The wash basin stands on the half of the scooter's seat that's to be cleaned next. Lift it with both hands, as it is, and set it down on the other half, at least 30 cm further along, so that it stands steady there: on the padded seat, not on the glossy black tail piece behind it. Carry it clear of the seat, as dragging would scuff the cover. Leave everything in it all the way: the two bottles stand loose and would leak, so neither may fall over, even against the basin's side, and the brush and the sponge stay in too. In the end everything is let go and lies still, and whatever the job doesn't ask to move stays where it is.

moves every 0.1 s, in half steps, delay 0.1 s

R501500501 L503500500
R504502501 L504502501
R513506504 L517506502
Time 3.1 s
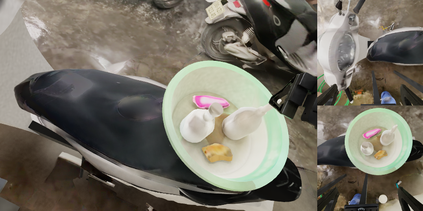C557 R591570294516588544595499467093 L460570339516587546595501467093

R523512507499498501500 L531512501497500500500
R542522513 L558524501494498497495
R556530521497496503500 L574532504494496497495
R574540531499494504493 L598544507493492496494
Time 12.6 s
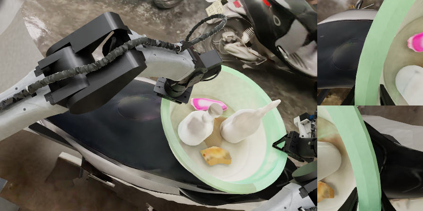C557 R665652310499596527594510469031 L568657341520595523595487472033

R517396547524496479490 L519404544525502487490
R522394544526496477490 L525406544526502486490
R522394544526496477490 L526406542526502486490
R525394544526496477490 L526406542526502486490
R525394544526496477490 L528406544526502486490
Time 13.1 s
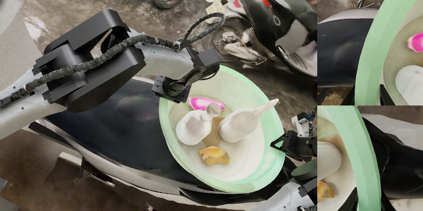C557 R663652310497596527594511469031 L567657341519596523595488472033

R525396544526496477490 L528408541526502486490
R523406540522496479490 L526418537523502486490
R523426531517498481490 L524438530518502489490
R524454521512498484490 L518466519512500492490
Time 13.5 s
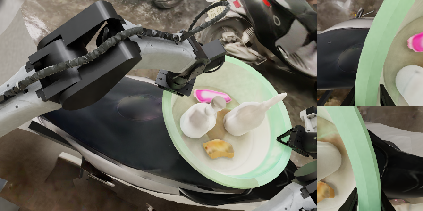C557 R664643314500594534595511469031 L567648346522593530595487471033

R522480512505496486490 L516490506505500494490
R519500506499496489490 L510506495
R514504502498496490490 L508508491
R516504501498496490490 L505508491
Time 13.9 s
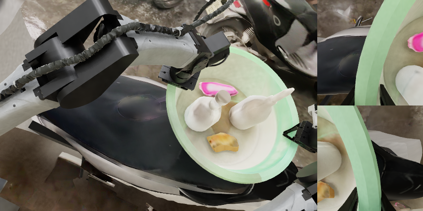C557 R665639316503592538595510469031 L569645348524591534594486470033

R514504502498496490490 L505508491
R514504502498496490490 L505508491
R514504502498496493490 L507508493
R513504501498496493490 L505508494
R511504502498498493490 L505506494
R510504501497498495490 L504506496
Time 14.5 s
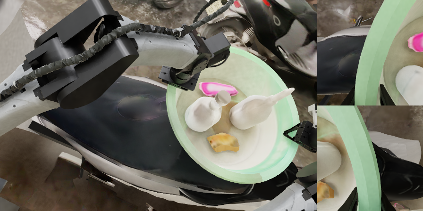C557 R665639316504592539595509470031 L569645348524591534595486471033

R508506500497498495490 L504506496
R508506500 L503504497
R507506498 L501504496
R507506498 L501504496
R507508498 L500504497
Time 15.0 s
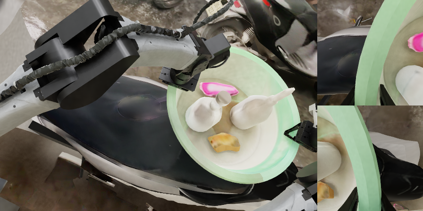C557 R666638316504592539595508470031 L569645348524591534595485471033

R504508498
R504508498 L500504497
R504510498
R503510497
R503510497
R503510497
R503510497
R503508497
R503508497
R501504499 L500500500
R497500500501500501490 L499500501500500500490
R490498502 L492498503
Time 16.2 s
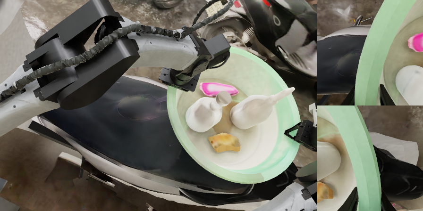C557 R666638317505592538595507471032 L569645347524591534595485472033

R483498504 L485498505
R465500509 L467496510
R445494513500500503490 L448488516
R422478521 L425470527501502501490
R408448530506502500490 L413444537
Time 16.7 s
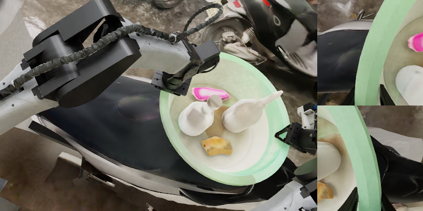C557 R661647316502594534596508472032 L564653346521593530595486474033

R395426540510504498490 L401428551510504495490
R386422546511504497490 L391426558511504494490
R374436545510504498490 L379436560510504495490
R362454540506506500490 L370450555507504498490
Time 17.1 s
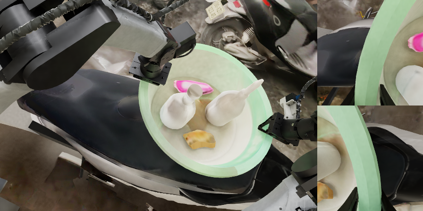C557 R644644322501594533596508473032 L547649351520594528596487474033

R356472532503506503490 L362464549503506500490
R353482526499508504490 L361472544503506500490
R355492523497510506490 L362482543503506500490
R357498522497510506490 L365488543503506500490
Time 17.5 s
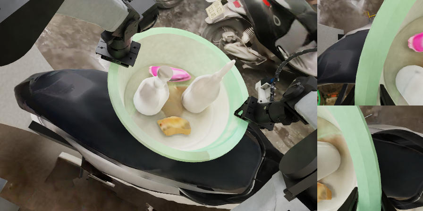C557 R621643329501594533596508475032 L523648357518595527596488476033

R362510516497512506490 L372498541503508500490
R366518512497512506490 L377508538503508500490
R380528505495514506490 L388516532501508499490
R390532500493514505490 L398522527501508499490
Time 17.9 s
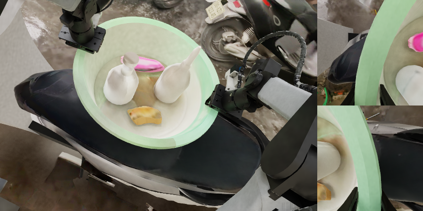C557 R601647335499594533597509476032 L503650363516595526597490476033

R408536498493514505490 L415526523503508497490
R419544494492514506490 L427534518503508497490
R437554486489514506490 L444540512501508499490
R448564477488514508490 L456550504497510500490
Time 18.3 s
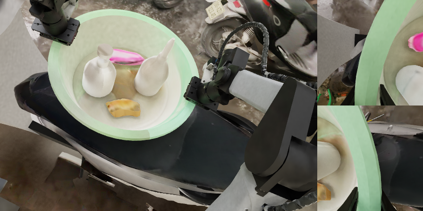C557 R583651341500594535597509476032 L485654369517595528597490476033

R463570467482514508490 L471556496494510500490
R472566459481514507490 L479558487492510500490
R482554457481514507490 L489548482493508499490
R488544457483514507490 L495536482494508497490
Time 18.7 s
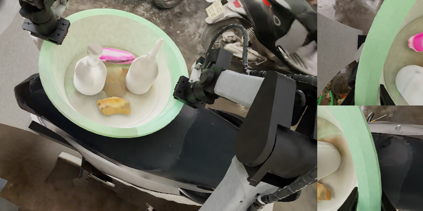C557 R578657344499593536597510476032 L480659371516595528597491476033

R491534457483514507490 L499528483494508497490
R493530456483514507490 L501524484494510497490
R493530454482514505490 L500524482493510499490
R492532452481514507490 L499524480493508499490
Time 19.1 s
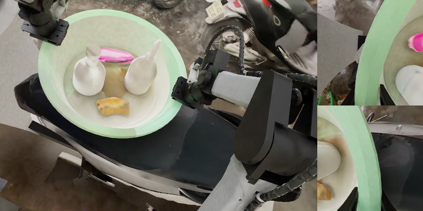C557 R577658344499593537597510476032 L480660372516594529597491476033

R492532452481514507490 L500522479493508499490
R492532452481514507490 L500522479493508499490
R493530454481514507490 L499520480493508499490
R497524462483512507490 L501514484494508497490
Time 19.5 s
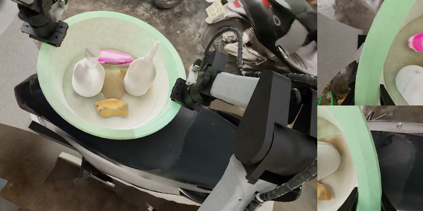C557 R577660342499594535596510475032 L479662371516595527597491476033

R498514472488512505490 L505506491497506497490
R502508480490510505490 L507498498
R502504486495508503490 L507496501
R504502490496506504490 L507496501
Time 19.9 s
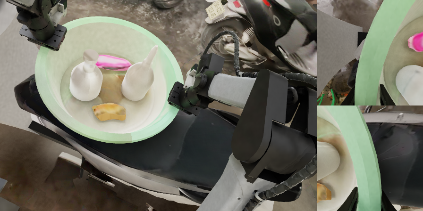C557 R576662339499595530596510472032 L479664369516595525596491474033

R504502493 L504496501
R504500496 L504496501
R505500497 L504496501
R504500498 L504496501
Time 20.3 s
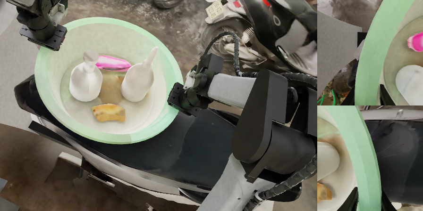C557 R576662338499596529595510471032 L479664369516595525596491473033

L504496501
L504496501
L503496503
L503496503
L501496501
L501496501
hold
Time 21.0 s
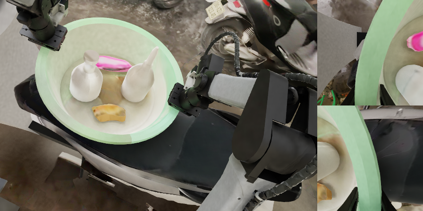C557 R576662338499596529595510470032 L479664369517595525595490472033

hold
R496498502
R496498502
R497502503500500500490 L499502501
R499504504 L499508501499500499490
R496508507499500499490 L496516504
R493514510 L495524509497500497490
R492520512497500497490 L493534510
R496522513 L494538513
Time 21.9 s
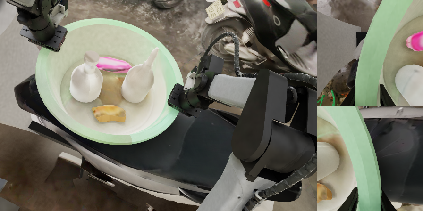C557 R576663338499596528595510470032 L479664369517595524595490472033

R496518510498502496490 L491532510497500497490
R496514507498502496490 L490526508499500499490
R496516502497502497490 L492526503497500500490
R497520500 L490526502496500502490
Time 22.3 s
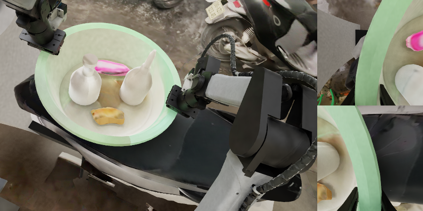C557 R576665337499597525595509470032 L479668368518596522595488472033

R497520500 L490526502
R497520500 L492526500
R497520500 L492526500
R497520500 L492524500
R499520499 L492524500
R499520499 L492526500
R499520499496502499533 L492522500496500502532
R499520499496500499533 L493518499497500503532
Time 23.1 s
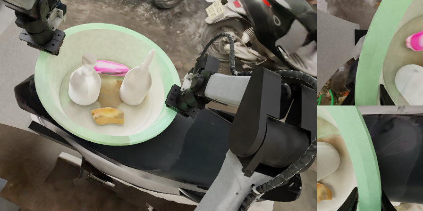C557 R576665338501597526595508470037 L478669368519596521595487471038

R492524490495500503521 L494512497497494503521
R477534466485498511500 L491516489494488500500
R472534456482498514500 L488516486493488502500
R474526460484498515500 L489512488493488502500
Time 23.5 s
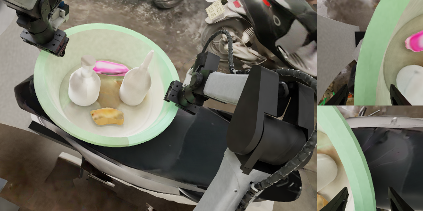C557 R578665342506595530595503470064 L479670369519596522594489467063

R478508467486500512500 L491502489494490500500
R483494480492500509500 L492492490494492500500
R488460484496500507500 L491462486496496502500
R494430486 L488432484
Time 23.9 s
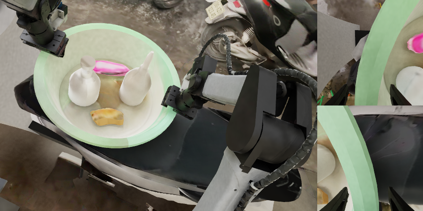C557 R576667338503597524595505470064 L479670369519596521595488471063

R496398480 L482400481
R499374480506500503500 L476378481
R501374466 L464380471
R503386452 L451394456
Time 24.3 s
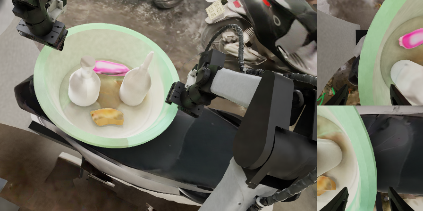C557 R576658335501597523595506470064 L478660368518596521595488471063

R504406439 L446416446493500502500
R504418436 L447426445493502502500
R502438453 L462446455494504500500
R500454467 L474462463496504499500
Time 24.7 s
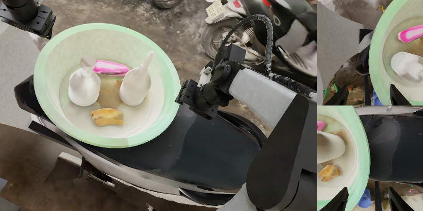C557 R577643329502597524595506469064 L471646364517596522596489473063

R496472483 L487478472496504499500
R497478489 L495484479497504497500
R497478495 L498484485
R497476497 L498482487
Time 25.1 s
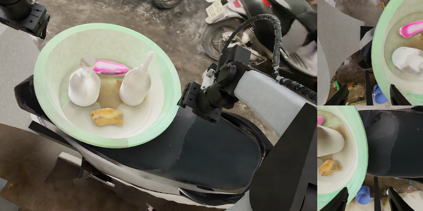C557 R577641325501598521595506469064 L468643361516597520596490473063

R497476500506498500500 L499482489
R497476500506498500500 L498482490
R499478501506500500500 L498484493
R499486501 L498490496
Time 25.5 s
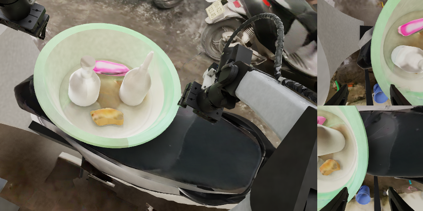C557 R577639324501597523595506470064 L468642360517596520595489472063

L500498497
hold
hold
hold
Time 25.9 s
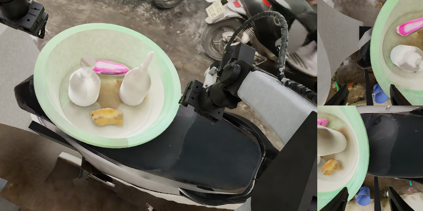C557 R577637325501597524595507470064 L468641359518596520595488472063

hold
hold
hold
hold
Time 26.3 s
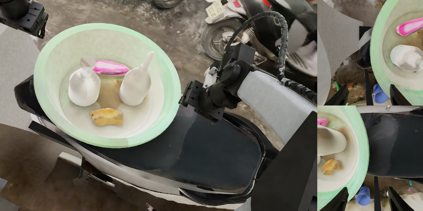C557 R577637325501597524595507470064 L468641359518596520595488472063

hold
hold
hold
hold
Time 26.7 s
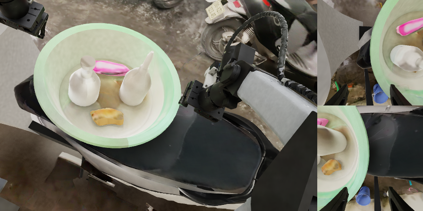C557 R577637325501597524595507470064 L468641359518596520595488472063

hold
hold
hold
hold
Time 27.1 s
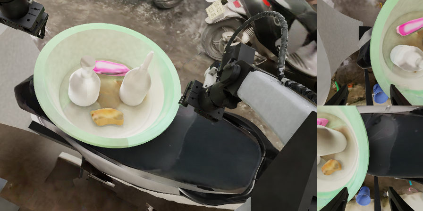C557 R577637325501597524595507470064 L468641359518596520595488472063

done
